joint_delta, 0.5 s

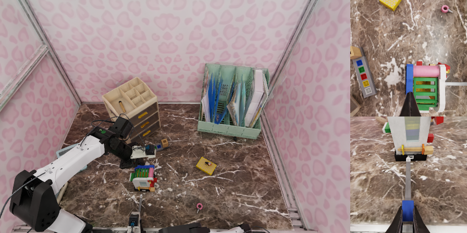R joints 103 136 94 -64 57 113, 53 104 39, 85 3 -52, 0 -100 -6, 16. L joints -25 89 71 -58 27 62, 257 96 160, -1 -50 -87, -100 1 1, 0. Camera -103 -57 912, 63 2 -77, 1 -100 -1

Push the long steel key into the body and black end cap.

R487550519487510499485
